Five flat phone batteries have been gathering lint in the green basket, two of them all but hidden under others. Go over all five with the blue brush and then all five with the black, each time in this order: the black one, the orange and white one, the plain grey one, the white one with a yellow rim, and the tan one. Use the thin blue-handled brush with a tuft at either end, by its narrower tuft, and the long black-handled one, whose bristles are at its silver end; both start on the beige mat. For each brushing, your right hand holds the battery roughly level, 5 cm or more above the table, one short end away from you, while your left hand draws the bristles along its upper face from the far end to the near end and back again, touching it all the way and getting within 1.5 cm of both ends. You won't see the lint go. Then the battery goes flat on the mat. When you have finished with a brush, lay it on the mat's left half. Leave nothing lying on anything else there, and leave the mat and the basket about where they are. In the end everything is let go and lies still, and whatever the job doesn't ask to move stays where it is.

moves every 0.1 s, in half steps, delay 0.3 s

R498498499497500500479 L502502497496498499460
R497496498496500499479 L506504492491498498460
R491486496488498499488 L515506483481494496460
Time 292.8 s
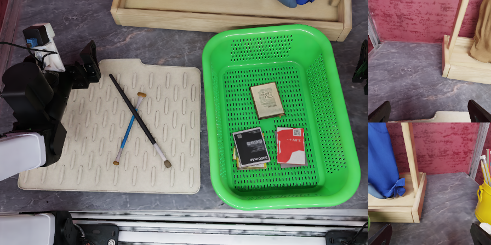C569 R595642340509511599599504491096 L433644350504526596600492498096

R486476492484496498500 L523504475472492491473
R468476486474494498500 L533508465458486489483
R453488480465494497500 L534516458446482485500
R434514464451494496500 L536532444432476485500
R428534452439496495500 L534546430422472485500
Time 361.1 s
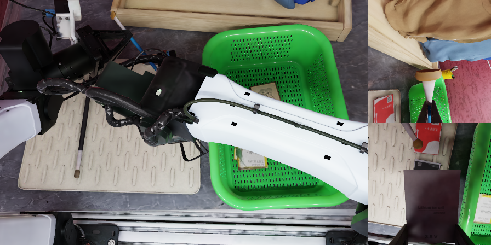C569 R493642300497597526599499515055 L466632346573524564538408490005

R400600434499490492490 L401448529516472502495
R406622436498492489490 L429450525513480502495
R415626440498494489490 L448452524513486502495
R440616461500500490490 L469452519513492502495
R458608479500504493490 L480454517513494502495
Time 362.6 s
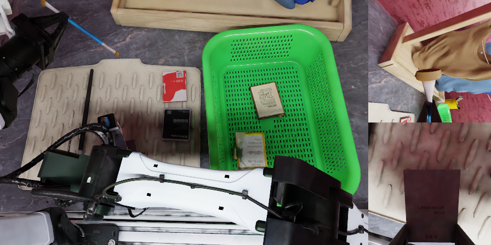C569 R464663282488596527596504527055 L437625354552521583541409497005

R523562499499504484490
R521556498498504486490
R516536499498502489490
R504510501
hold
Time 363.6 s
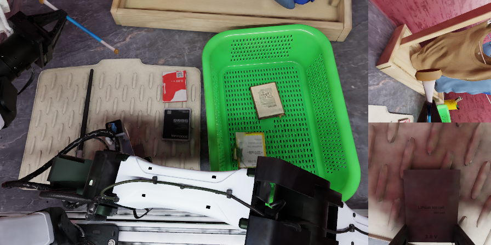C569 R467671282496596527597497526059 L437624354552520583541409496005

R479502495496500509500
R485502494497498508500
R492500494
R501500496
R508488496
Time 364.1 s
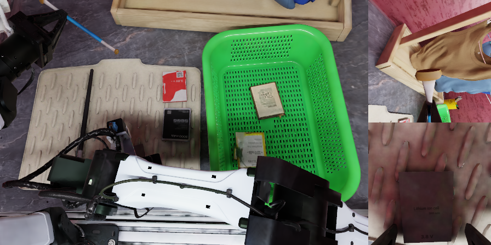C569 R467671283496596528597497525083 L437624354552520583541409496005

R511476498502500497500
R511440498510500497500
R508402499514502501500
R513358502522504504500
R524328508526506505500
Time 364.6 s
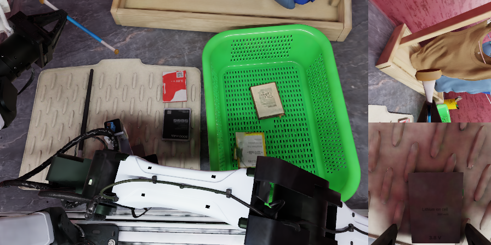C569 R465671283494596527597499525083 L437624354552520583541409496005

R564324515525508503500
R595326520520510503500
R638364522510514500500
R659402523502514497500
R675444529494516495500
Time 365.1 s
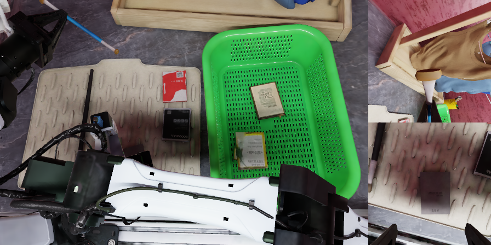C569 R466652281491593535597500524083 L437624354552520583541409496005

R667466529490516497500
R658476522484514501500
R651480514483510503500
R643498511484508505500
R640514509485508504500
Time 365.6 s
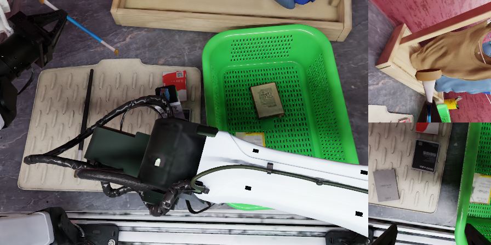C569 R497639285499595532599496514083 L437624354552520583541409496005

R606546504488504503500
R575570503490502503500
R534586500494498505500
R510588503500498507500
R492560507505498511500
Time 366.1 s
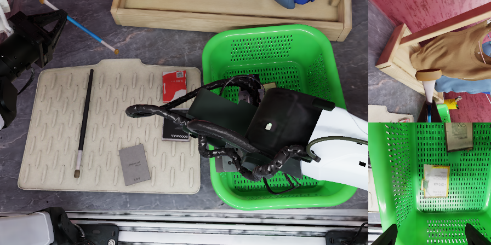C569 R526644287503598521600496504083 L437624354552520583541409496005

R488540509506498509500
R488518509504498508500
R495506506504498505500
hold
R507500500
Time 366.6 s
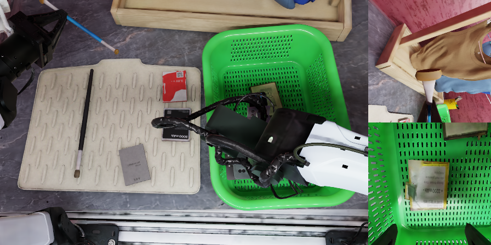C569 R529659287502598518600497504083 L437624354552520583541409496005

R511500498
R512500497
R511498498
R507496500
R504494501
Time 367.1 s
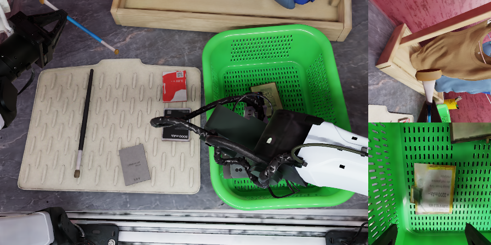C569 R527660288500598519600499504083 L437624354552520583541409496005

R504494501
R504494501
R504496501
hold
hold
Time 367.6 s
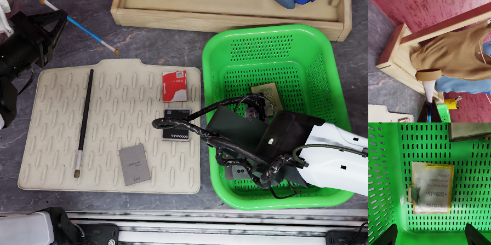C569 R528660287500598519600499505083 L437624354552520583541409496005

hold
R500510500500502500500
R499520502500504500500
R499540502500506500500
R495552504500508500500
R491554506502506501500
R488550506
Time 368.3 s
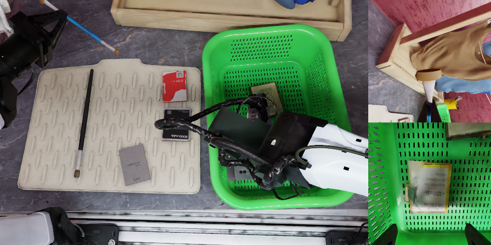C569 R529661287501598519600498505083 L437624354552520583541409496005

R487536508
R486528509
R487522508
R489520505
R492516504
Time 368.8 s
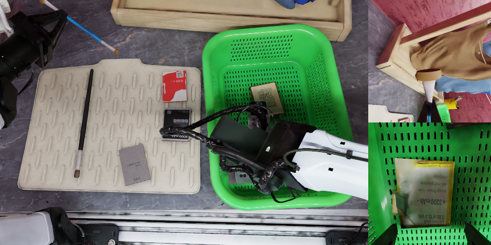C569 R530669287501598519600498503083 L437624354552520583541409496005

R493514502
R496514502
R496512502
R496512502
R497510500
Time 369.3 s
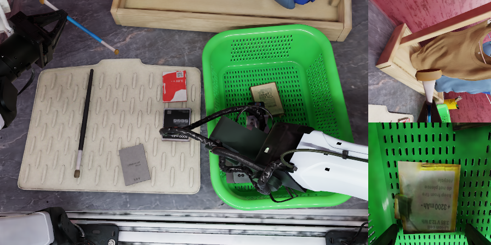C569 R529670287500598520600499503083 L437624354552520583541409496005

R496506502
R498502503
R498502503
R498502503500502500466
R499502502500502500466
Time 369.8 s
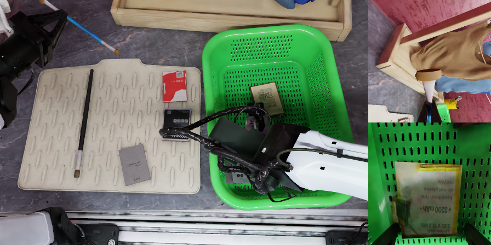C569 R529671287501598519600499502083 L437624354552520583541409496005

R503502500500500497482
R505502496498500496490
R506502495498500496490
R505502496498500496490
R505502496
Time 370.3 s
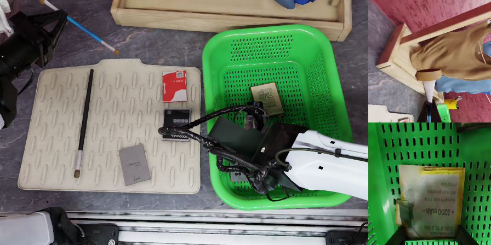C569 R528672288500598520600500501061 L437624354552520583541409496005

R504502498
R504488498
R506476499
R507440498
R506404499
R502360501
R503332500504496505490
R511320495
R522326491
R521344488496496495490
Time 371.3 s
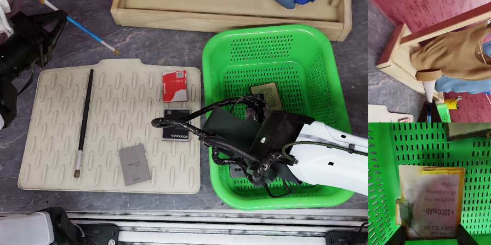C569 R527660288501598519600498501061 L437624354552520583541409496005

R518360489496494492490
R498404493494492491490
R477446501493492490490
R448502509493488490490
R424534516496486492490
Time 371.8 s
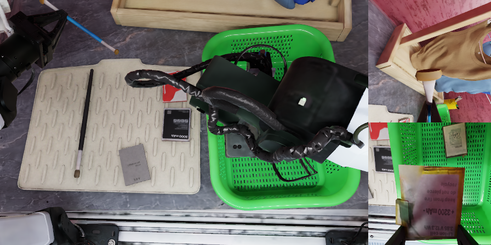C569 R524628290496597522600503502061 L437624354552520583541409496005

R399556520498484499490
R381560527502482504490
R385550532503484510490 L512500494500502500495
R394538533505486514490 L524500488500506500495
R421516524505488514490 L560500469500516500495
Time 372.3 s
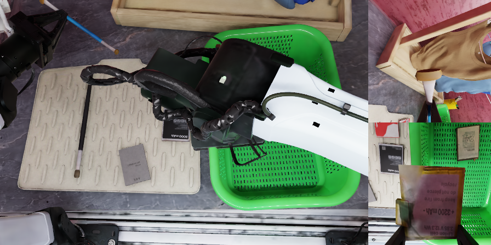C569 R511634294505598517600494507061 L437624354552520583541409496005

R439502515503490512490 L594500453500524500495
R462488504503492510490 L629498433500534500495
R476482499503494510490 L640498424500538500495
R485480497502494507490 L627502432500536500495
R487480498502494507490 L608510441498532499495
